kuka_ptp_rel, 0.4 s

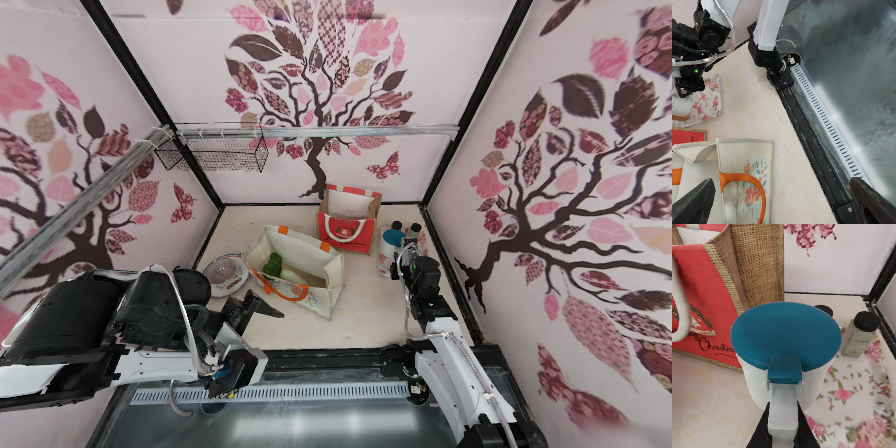R joints 1 45 23 -2 -3 0, 305 -293 181, 91 7 -40, 7 -100 -2, 14. L joints -80 66 103 -85 11 38, 11 71 384, -5 -68 -73, -86 40 -31, 95. Camera -57 -59 799, 64 -2 -77, -3 -100 0

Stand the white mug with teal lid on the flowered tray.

R: PTP_REL {A1 2.97, A2 16.00, A3 -4.70, A4 19.04, A5 13.28, A6 4.43}
R: GRIP(0.0)
L: PTP_REL {A1 0.77, A2 -0.28, A3 0.00, A4 -0.05, A5 0.60, A6 0.63}
L: GRIP(96.4)
